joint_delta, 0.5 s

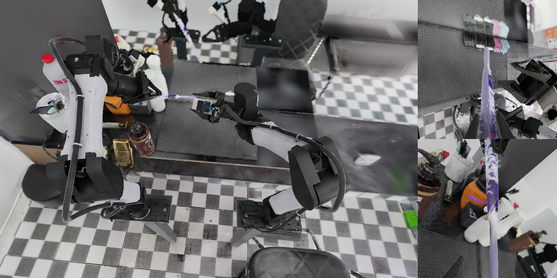R joints 27 84 44 26 -41 -51, 316 58 223, 35 92 -17, 74 -16 65, 46. L joints 11 78 87 -77 42 -2, 288 173 288, 41 -59 -70, -7 -78 62, 15. Camera -166 -7 831, 49 1 -87, 6 -100 2

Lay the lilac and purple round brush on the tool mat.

R535606567555517492487 L500500500500500500485
